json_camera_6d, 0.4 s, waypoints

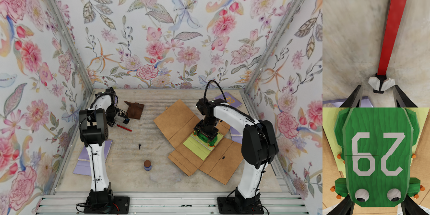R 231 165 902, -5 71 71, 72 51 -47, 64. L -305 95 1040, -10 61 79, -29 74 -61, 45. Camera 878, 1 -64 -77
{"right": {"position": [0.231, 0.165, 0.902], "rotation": [0.690, -0.489, 0.534, 0.722, 0.511, -0.466], "gripper": 0.064}, "left": {"position": [-0.305, 0.095, 1.040], "rotation": [0.951, 0.291, -0.102, -0.291, 0.738, -0.608], "gripper": 0.045}}

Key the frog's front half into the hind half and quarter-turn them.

{"right": {"position": [0.229, 0.159, 0.904], "rotation": [0.688, -0.501, 0.525, 0.723, 0.536, -0.436], "gripper": 0.085}, "left": {"position": [-0.305, 0.096, 1.040], "rotation": [0.950, 0.293, -0.104, -0.293, 0.733, -0.613], "gripper": 0.045}}
